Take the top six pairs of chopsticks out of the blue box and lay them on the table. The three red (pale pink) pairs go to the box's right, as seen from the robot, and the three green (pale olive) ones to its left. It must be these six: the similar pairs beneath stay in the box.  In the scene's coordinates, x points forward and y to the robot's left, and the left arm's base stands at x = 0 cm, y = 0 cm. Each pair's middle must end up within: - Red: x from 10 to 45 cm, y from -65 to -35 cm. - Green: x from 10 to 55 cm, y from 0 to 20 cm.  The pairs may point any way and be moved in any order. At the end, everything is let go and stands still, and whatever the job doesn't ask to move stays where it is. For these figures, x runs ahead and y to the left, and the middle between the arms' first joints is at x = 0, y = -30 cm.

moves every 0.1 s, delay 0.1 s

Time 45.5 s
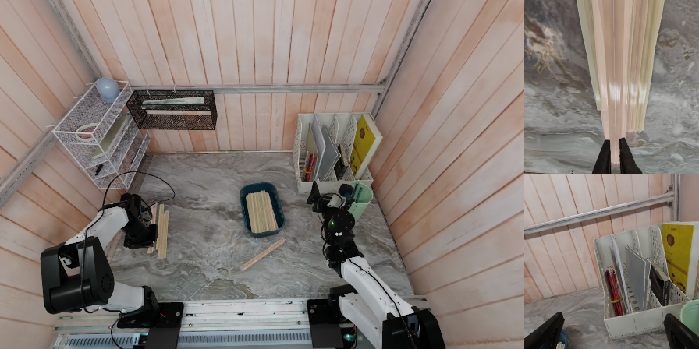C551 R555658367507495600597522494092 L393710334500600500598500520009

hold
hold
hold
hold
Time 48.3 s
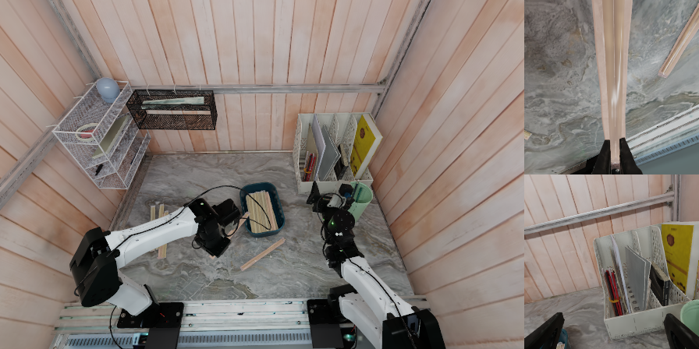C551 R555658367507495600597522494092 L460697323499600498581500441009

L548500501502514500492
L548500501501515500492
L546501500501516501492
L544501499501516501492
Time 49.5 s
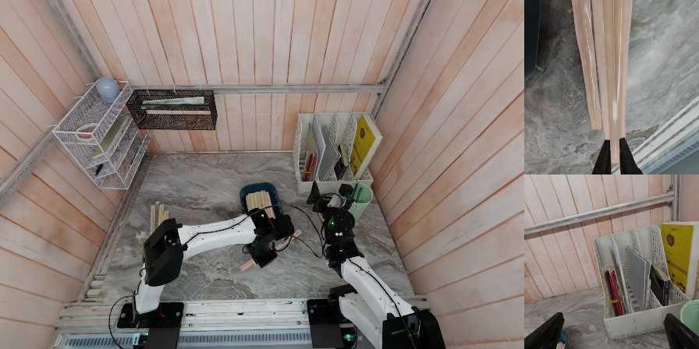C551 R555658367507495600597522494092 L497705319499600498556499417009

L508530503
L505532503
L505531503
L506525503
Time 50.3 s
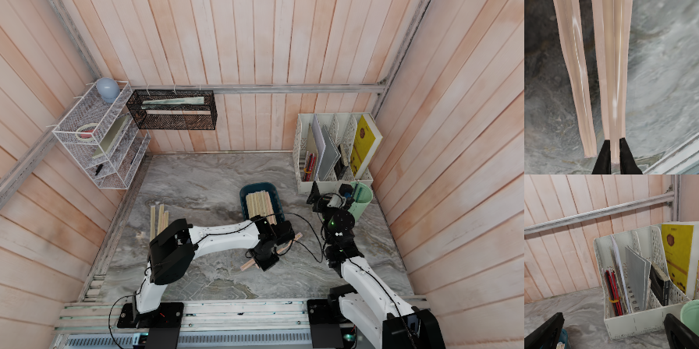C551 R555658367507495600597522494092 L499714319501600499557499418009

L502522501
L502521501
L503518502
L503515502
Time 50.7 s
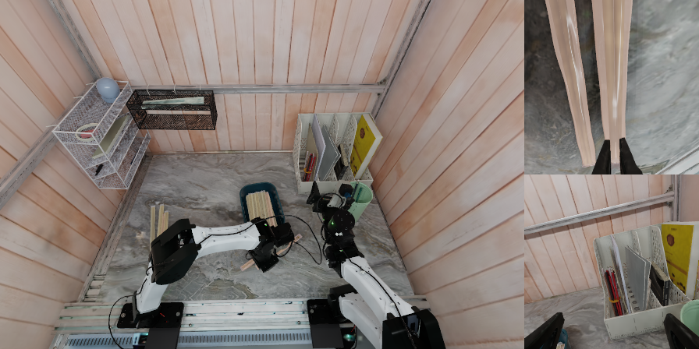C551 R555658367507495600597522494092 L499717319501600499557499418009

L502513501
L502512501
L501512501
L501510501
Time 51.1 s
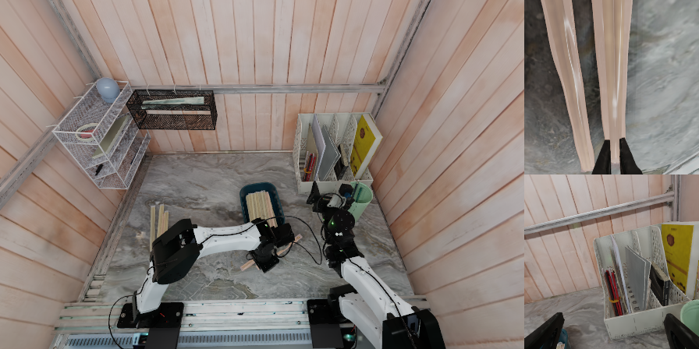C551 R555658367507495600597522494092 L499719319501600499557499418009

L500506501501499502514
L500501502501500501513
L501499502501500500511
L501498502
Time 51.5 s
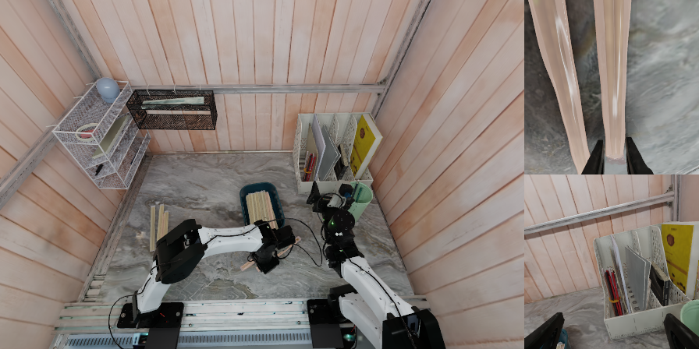C551 R555658367507495600597522494092 L499721319499600499558500419020

L501498501
L501498501
L501498501
L501498501
L501498501
L501498501
L501498501
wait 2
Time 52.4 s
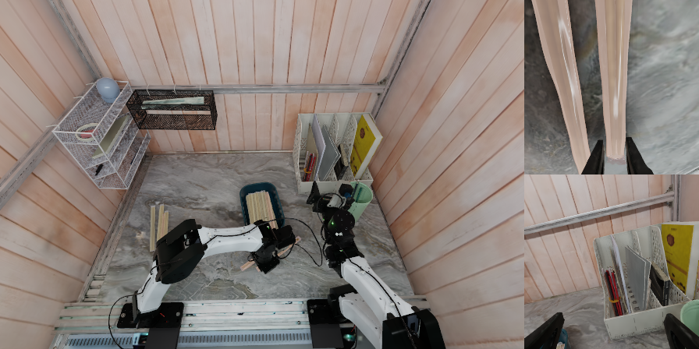C551 R555658367507495600597522494092 L499721319499600500558500419020

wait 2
L499485499
L500470499
L496452499
L491439499500499500500
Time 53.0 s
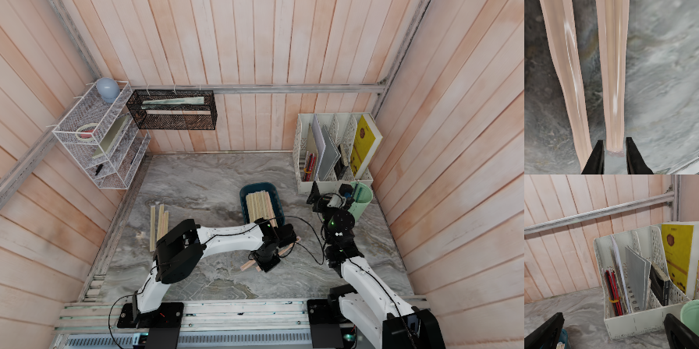C551 R555658367507495600597522494092 L500717320499600500558501419020

L478441497500495500500
L469446496500491500500
L457462496499487501500
L450476497499485502500
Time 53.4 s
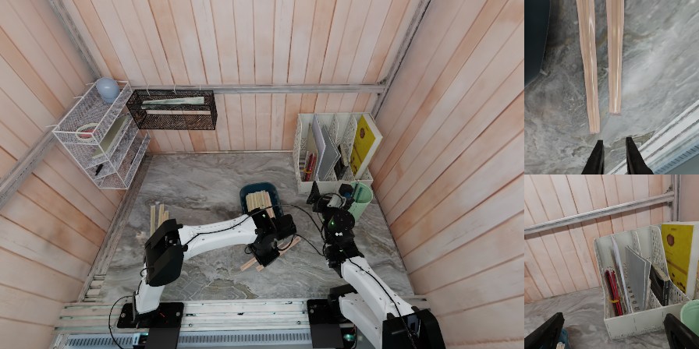C551 R555658367507495600597522494092 L498701319501600501561500421020

L445490497498484503500
L448495497499484502500
L451496498500484500500
L454496499500484498500
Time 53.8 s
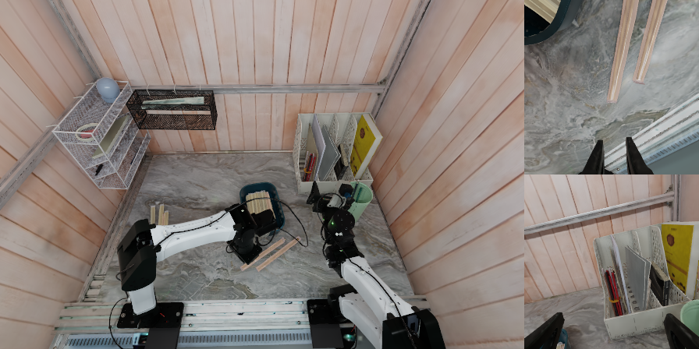C551 R555658367507495600597522494092 L481698319497600499572501430020

L456495500501484497500
L457496500501484497500
L458497499501485497500
L457499499501485498500
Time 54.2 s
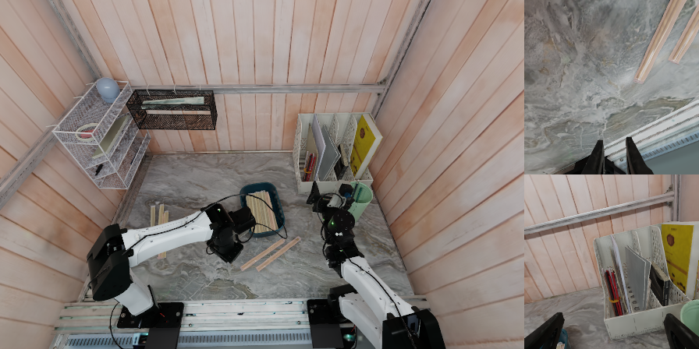C551 R555658367507495600597522494092 L467697319498600499582501442020

L457499499501485498500
L457500498501485498500
L457500498501486498500
L456500497500486499500
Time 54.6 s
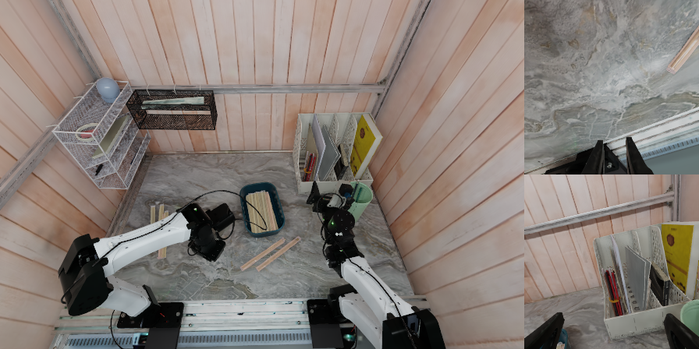C551 R555658367507495600597522494092 L453697319499600500590501456020

L455501496500486499500
L454502495499487500500
L454502492499488500500
L454502492498489500500
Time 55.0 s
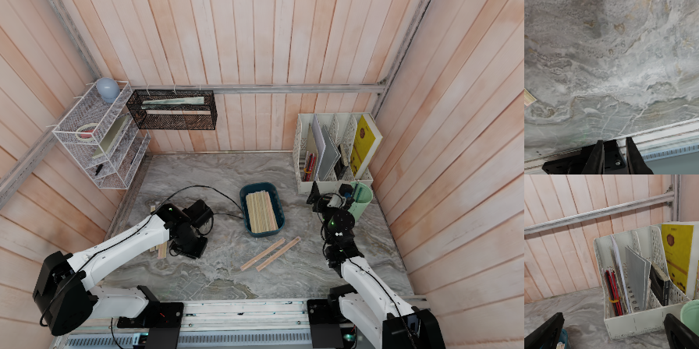C551 R555658367507495600597522494092 L439696321500600501596500472020

L454502491498490500500
L455503491498490500500
L456503490498491500500
L457504490498492499500
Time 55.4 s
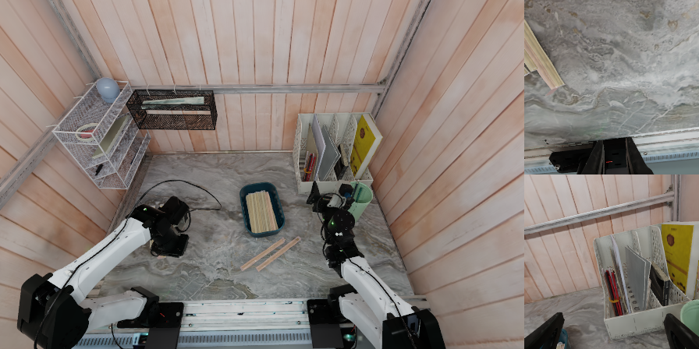C551 R555658367507495600597522494092 L424696321500600501599500488020

L457505490498492499500
L459505490498493499500
L463512492498493499500
L467519495498494499500
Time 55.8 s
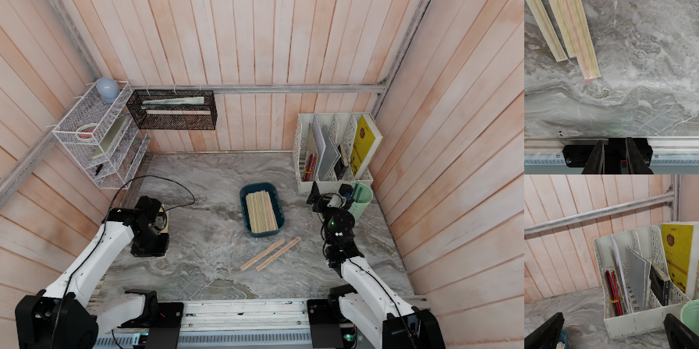C551 R555658367507495600597522494092 L409696320499600501600501504020

L478531499499493498500
L487537504500493498500
L496531506502496499500
L499527509503496499500
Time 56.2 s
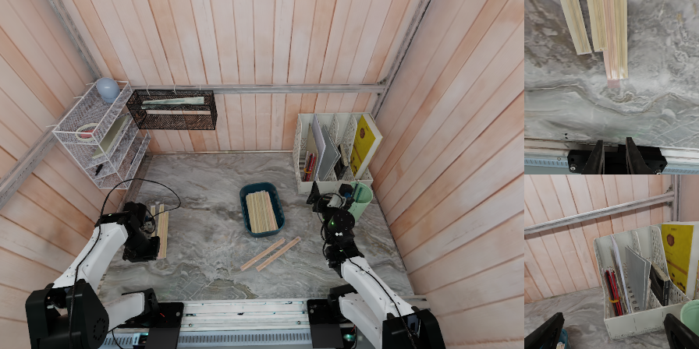C551 R555658367507495600597522494092 L401704319499600496599501514020

L500523511504496499500
L500524509503495499500
L501522506502495499500
L501517504503496499500
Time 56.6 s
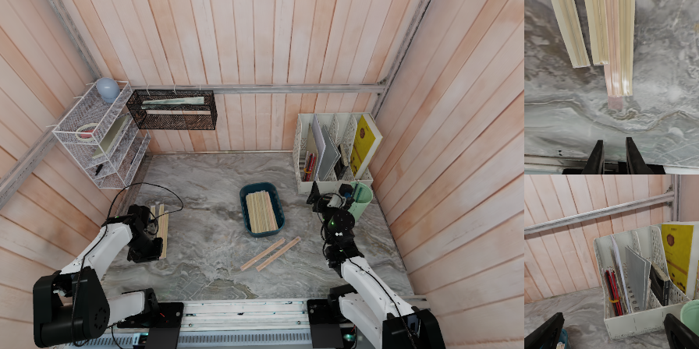C551 R555658367507495600597522494092 L401711321499600497599501516020

L501515503502497499500
L501514502502498499500
L501514501
L502514500
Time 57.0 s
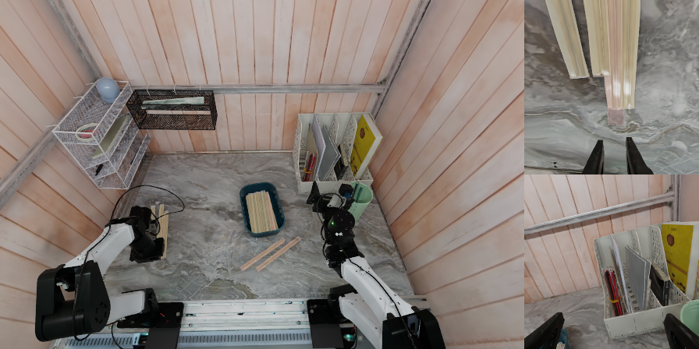C551 R555658367507495600597522494092 L401714323499600499598501518020

L502514500
L502512499
L502509499
L502506498
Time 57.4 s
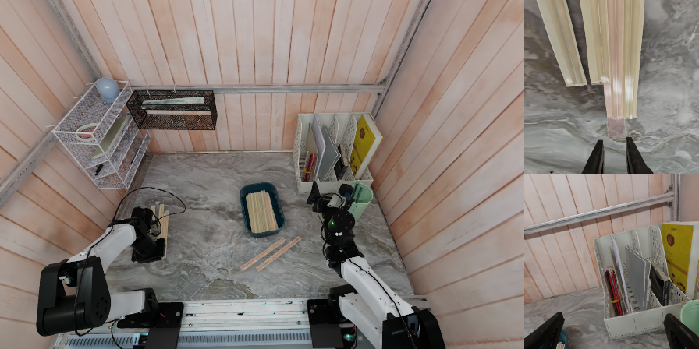C551 R555658367507495600597522494092 L400717324499600499598501518020

L502505497
L502505496
L502505496
L502504496
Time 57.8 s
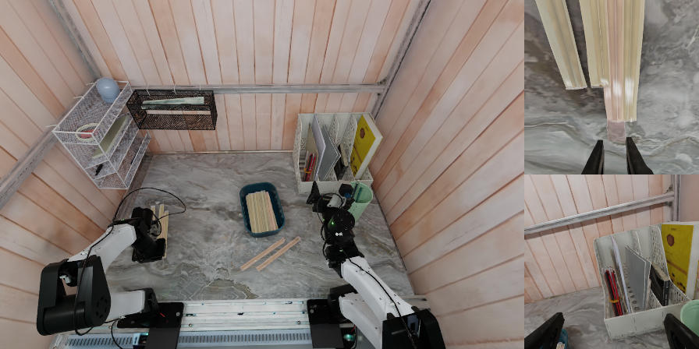C551 R555658367507495600597522494092 L400717324499600500598501518020

L502502498
hold
hold
hold
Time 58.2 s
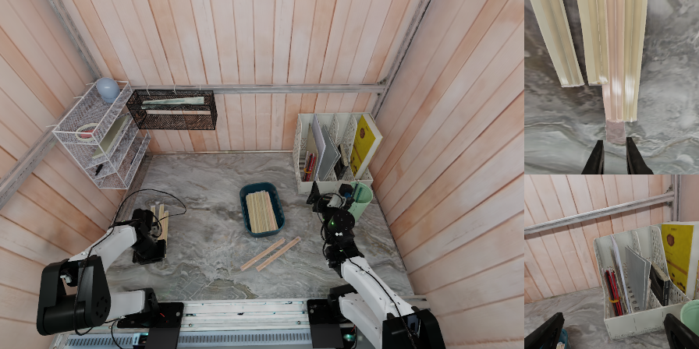C551 R555658367507495600597522494092 L401718323500600499598500519020

hold
hold
L500503502
L500507505
L500509505
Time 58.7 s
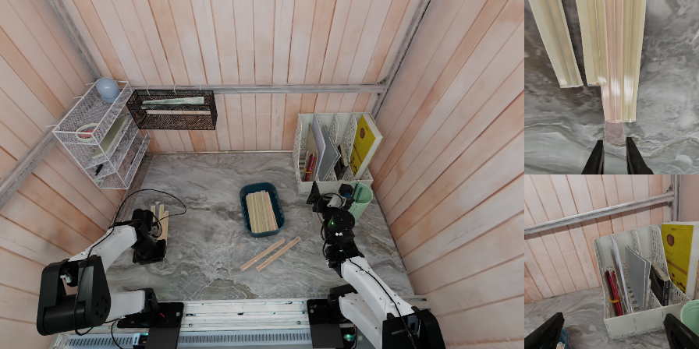C551 R555658367507495600597522494092 L401718323500600500598500519020

L500510504
L500507502
L500504502
L500502501
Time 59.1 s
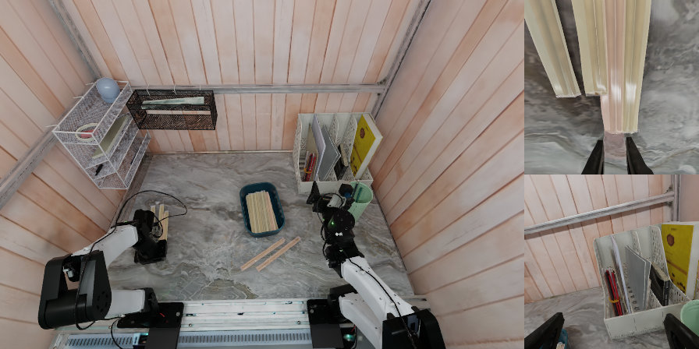C551 R555658367507495600597522494092 L401721324500600500598500520020

L500502500
L501502500
L501502499
L499502505
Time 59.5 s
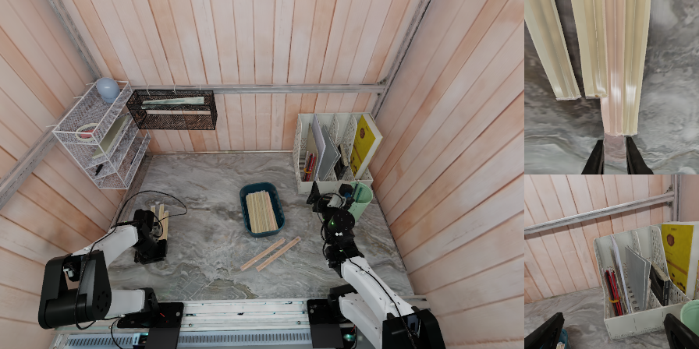C551 R555658367507495600597522494092 L401721324500600500598500520020

L498501510
L497499517
L495496525
L494496530
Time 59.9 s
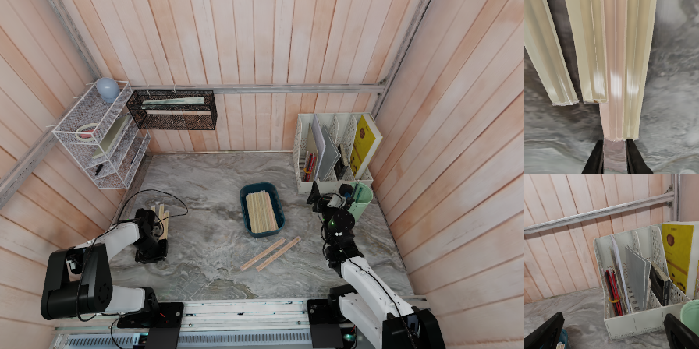C551 R555658367507495600597522494092 L401722325501600497598500520020

L493496533
L494497526
L495497517
L497497510
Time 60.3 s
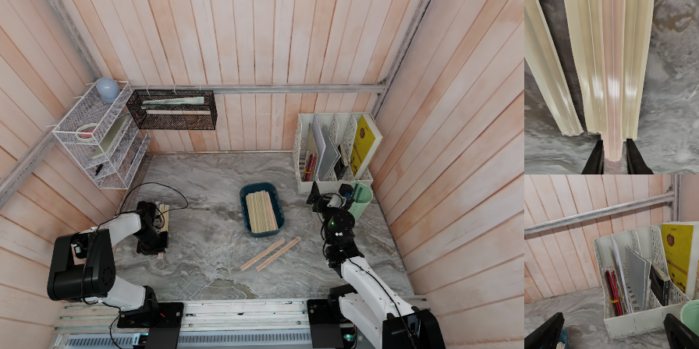C551 R555658367507495600597522494092 L400722332501600498598500520020

L497497507
L498497507501501500485
L498497507501501500485
L498497506501501500493
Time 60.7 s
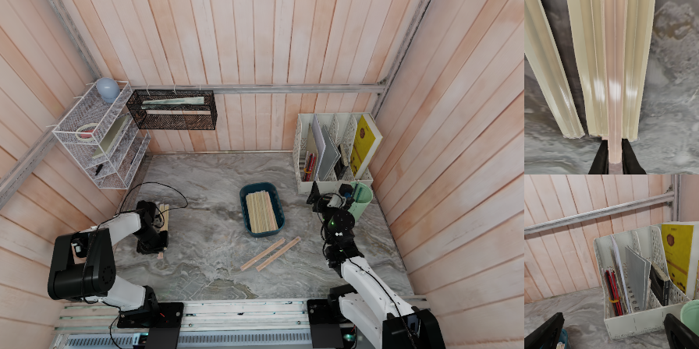C551 R555658367507495600597522494092 L399722333501600498598500520011

L499497504
L500498502
hold
L500494500
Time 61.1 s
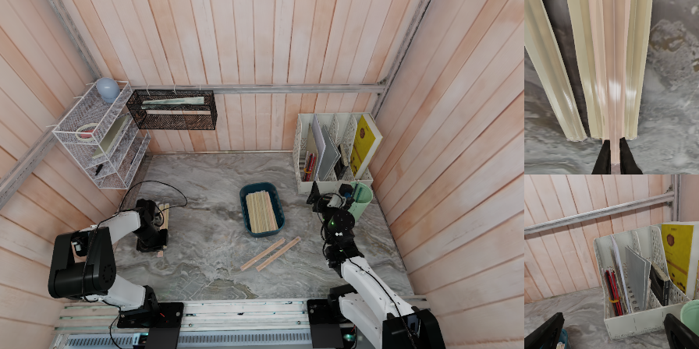C551 R555658367507495600597522494092 L399721335500600499598500520009

L500489499
L500474498
L500461497
L501466496
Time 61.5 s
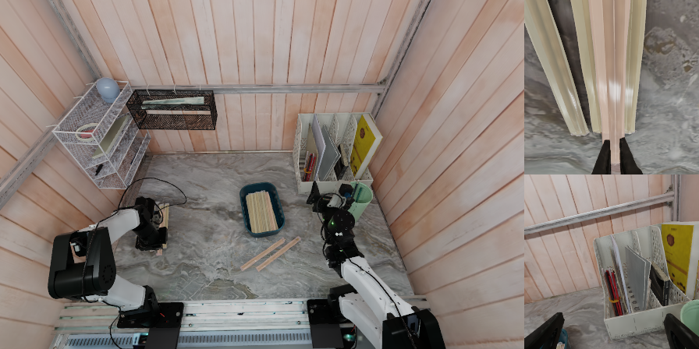C551 R555658367507495600597522494092 L399718336501600499598500519009

L501479493
L502494489
L502499489497500500500
L502499493
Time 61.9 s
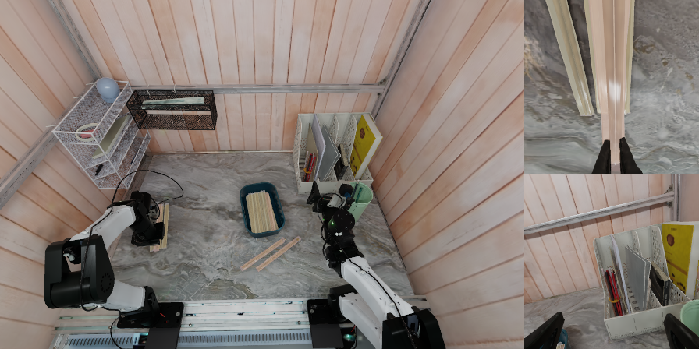C551 R555658367507495600597522494092 L399711336500600500598500519009

L501499494
L501499495
L501500496
L501501496
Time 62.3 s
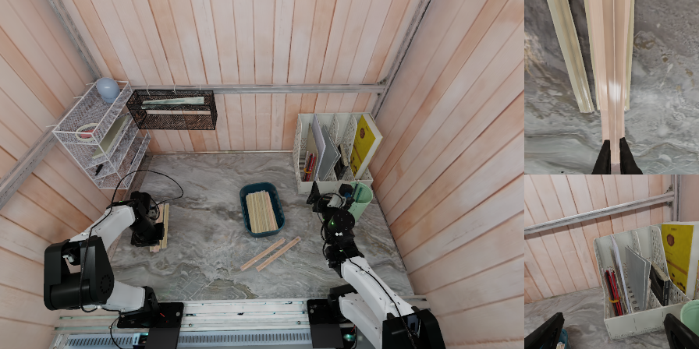C551 R555658367507495600597522494092 L399710336500600500598500519009

L501502497
L500501498
hold
hold
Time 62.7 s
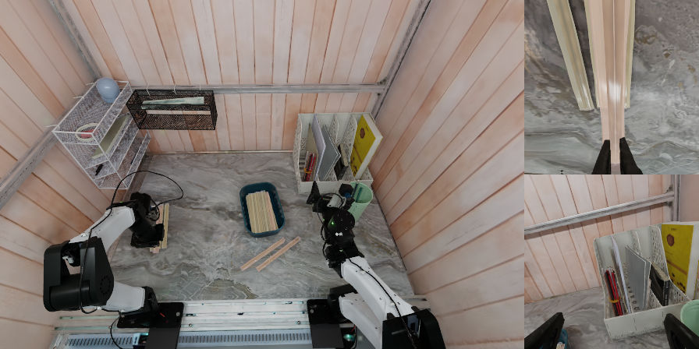C551 R555658367507495600597522494092 L399711335501600499598500519009

hold
L503486500
L505471499
L514463498
L522459499501501500500
L532470493500506500500
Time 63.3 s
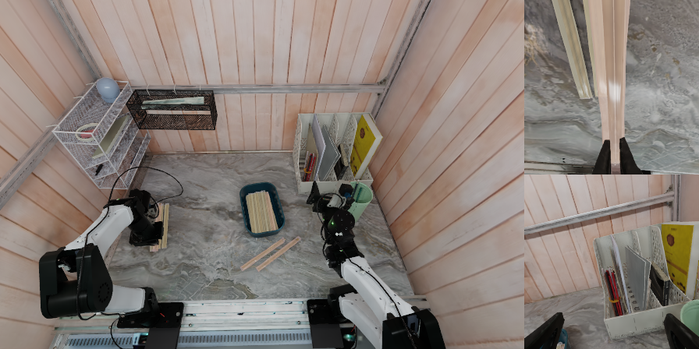C551 R555658367507495600597522494092 L401704334500600501598499518009

L536479489498510500500
L539488488498512500500
L539492490499513500500
L539494493500513500500
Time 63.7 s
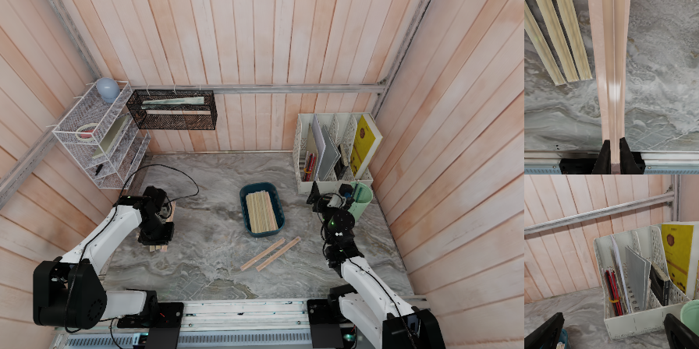C551 R555658367507495600597522494092 L413698330500600499600500504009

L539495494501513500500
L540496494501512500500
L540495495501512500500
L541495495501512500500
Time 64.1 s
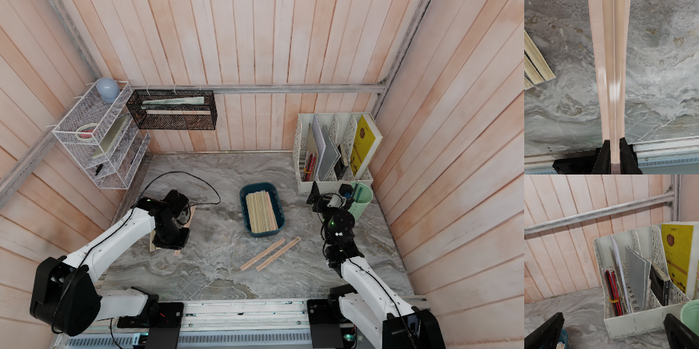C551 R555658367507495600597522494092 L427698326500600498599500485009

L541496497501512500500
L542498497501513500500
L542498497501513500500
L544498499501513500500
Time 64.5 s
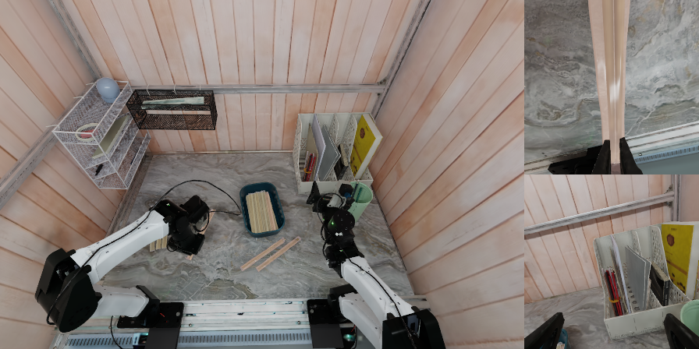C551 R555658367507495600597522494092 L439697322500600498595500468009

L545497500502513500500
L546498500502513499500
L546499499502513499500
L546499499502514499500
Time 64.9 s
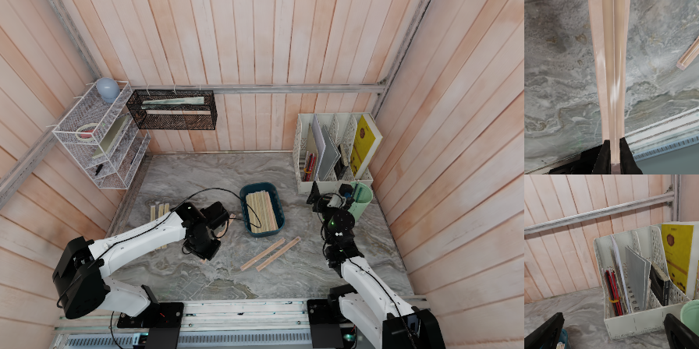C551 R555658367507495600597522494092 L452697319499600498588500452009

L547499499502514499500
L548499498502515499500
L548500497502515499500
L547500497502516499500
